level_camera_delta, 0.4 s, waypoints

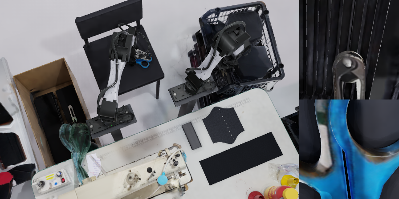R -97 1993 839, 8 100 -3, -13 -2 -99, 60. L 383 1813 724, -4 100 8, 95 2 32, 52. Camera 2189, 0 96 29, 100 0 0

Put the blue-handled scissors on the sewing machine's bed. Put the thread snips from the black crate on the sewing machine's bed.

R506500499500502500499 L499501500500499500501
